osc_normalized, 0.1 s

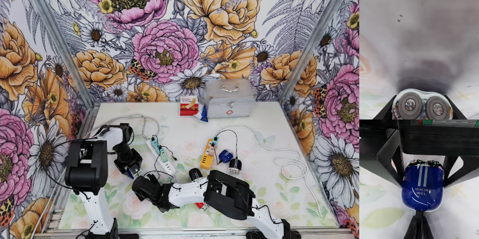R 246 226 14, 62 52 -59, 66 -75 3, 9. L 295 262 18, -19 -16 -97, 66 -75 -1, 59. Camera -130 51 881, 65 -1 -76, -2 -100 0

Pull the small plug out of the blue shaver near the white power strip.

[-0.011, -0.010, 0.002, 0.000, 0.000, 0.000, 1.00, 0.034, 0.026, 0.002, 0.000, 0.000, 0.000, 0.61]
